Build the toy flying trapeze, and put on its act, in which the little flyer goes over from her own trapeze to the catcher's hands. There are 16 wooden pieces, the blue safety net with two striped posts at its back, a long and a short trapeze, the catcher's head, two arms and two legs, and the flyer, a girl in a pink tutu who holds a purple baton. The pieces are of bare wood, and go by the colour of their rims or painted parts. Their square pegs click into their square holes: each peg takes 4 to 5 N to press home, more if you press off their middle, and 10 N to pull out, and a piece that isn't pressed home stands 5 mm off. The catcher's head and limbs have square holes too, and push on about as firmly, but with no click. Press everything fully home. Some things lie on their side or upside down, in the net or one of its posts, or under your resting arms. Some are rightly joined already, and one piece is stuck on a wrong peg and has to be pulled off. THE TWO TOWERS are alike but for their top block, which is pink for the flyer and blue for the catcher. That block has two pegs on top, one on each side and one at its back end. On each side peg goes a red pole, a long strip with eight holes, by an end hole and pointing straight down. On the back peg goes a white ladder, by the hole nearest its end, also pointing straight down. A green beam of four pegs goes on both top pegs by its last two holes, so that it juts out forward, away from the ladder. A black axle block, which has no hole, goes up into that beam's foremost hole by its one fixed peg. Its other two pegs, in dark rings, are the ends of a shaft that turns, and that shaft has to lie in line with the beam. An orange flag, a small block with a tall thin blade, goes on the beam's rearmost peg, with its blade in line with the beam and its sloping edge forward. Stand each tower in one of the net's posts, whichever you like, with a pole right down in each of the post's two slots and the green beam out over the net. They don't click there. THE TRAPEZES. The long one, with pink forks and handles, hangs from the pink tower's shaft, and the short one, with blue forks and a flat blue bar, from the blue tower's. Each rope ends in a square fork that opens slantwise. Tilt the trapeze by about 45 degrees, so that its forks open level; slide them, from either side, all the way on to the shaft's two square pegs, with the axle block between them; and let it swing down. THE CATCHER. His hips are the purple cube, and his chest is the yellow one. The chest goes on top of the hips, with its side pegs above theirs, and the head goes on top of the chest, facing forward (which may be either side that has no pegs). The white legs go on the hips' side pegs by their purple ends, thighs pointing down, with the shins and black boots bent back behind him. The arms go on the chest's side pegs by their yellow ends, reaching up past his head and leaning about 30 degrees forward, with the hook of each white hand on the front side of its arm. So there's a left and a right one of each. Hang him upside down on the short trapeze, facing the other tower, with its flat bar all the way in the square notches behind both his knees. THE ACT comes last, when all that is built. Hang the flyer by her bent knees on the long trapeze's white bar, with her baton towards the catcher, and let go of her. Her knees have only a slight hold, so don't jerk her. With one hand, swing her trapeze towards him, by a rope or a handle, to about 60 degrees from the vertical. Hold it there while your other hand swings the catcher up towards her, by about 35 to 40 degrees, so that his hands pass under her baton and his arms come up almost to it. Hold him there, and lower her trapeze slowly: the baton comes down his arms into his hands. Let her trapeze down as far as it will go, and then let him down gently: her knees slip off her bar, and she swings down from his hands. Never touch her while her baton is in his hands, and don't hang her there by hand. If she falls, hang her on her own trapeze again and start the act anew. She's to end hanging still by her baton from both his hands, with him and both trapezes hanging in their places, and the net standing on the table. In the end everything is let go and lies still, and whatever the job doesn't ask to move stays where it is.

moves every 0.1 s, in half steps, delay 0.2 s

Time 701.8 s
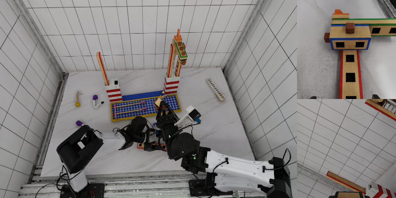C557 R515642336483490598544588517031 L521723324587549495493501400053

L505512497
L503506501
L503504501
hold
hold
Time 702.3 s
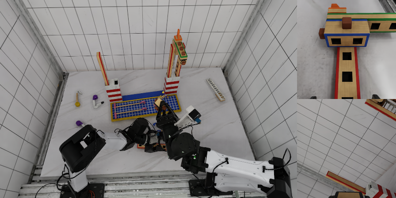C557 R515642336483490598544588517031 L521725323586551494493501400053

hold
hold
hold
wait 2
L508506498
L520512497
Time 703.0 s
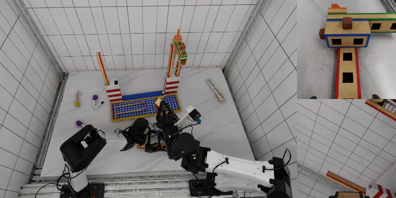C557 R515642336483490598544588517031 L522725323586551495493501400053

L535518495
L540516497
L533510501
L527506502
L522504505
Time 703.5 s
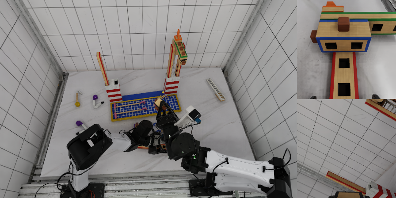C557 R515642336483490598544588517031 L528729321585551493492500400053

L518504506
L514504503
L514504503
L515506502
L517506501
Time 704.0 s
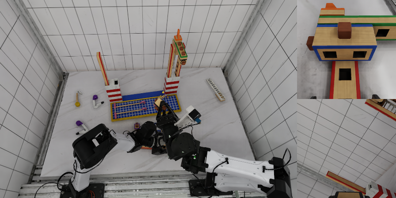C557 R515642336483490598544588517031 L531730321586551494493500400053

L517506501
L511504503
L507500503
L502498503
L502498503
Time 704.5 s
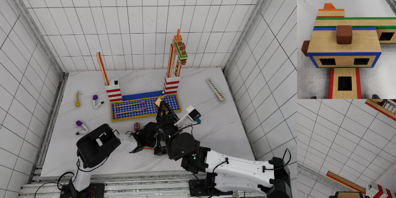C557 R515642336483490598544588517031 L533732321586551494493500400053

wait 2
L501498502501500497460
L501498502501500497460
L501500502501500497466
L500500500502500499470
L500500500502500499470
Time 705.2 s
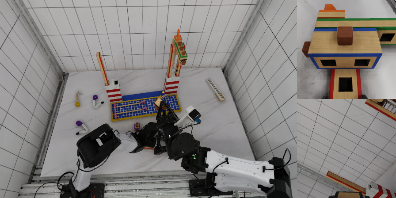C557 R515642336483490598544588517031 L533732321586551495493501400031

L500500500502500499470
L500490500
L500480500
L500462500
L498442501
L498438501
L501434502
R499500498500500496490 L505444504503502493490
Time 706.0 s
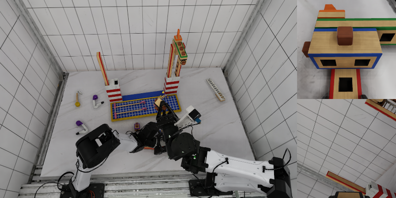C557 R515642336483490598544588517031 L533729321585553495494499400031

R501498497498500489490 L505454501503502493490
R500500493499498475490 L504460502503502493490
R502498487499498463490 L505458501503502493490
R500496484500496453490 L507458503504502491490
R496498482500496446490 L507456503504502491490
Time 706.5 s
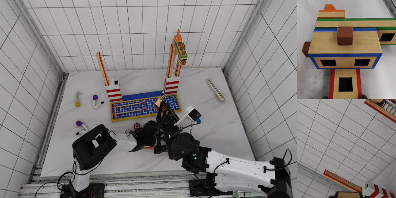C557 R516643336483492598551584516031 L532728321584554494494499400031

R494504483500494442490 L508456505505502490490
R493510481500494439490 L508454505505502490490
R494512483500494439490 L508454505505502490490
R494512483502494438490 L508456505505502490490
R497512483503494440490 L508456505505502490490
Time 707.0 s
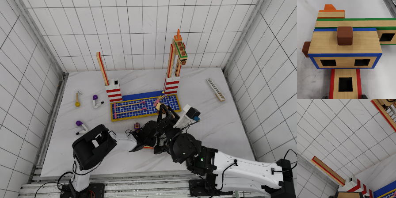C557 R515644332477499597577561519031 L532729321584554494494498400031

R496512482503492440490 L508454505505502490490
R497512483503492440490 L508456505505502490490
R497512483506492440490 L508456505505502490490
R497514483506492440490 L508456505505502490490
R497516483506490440490 L508454505505502490490
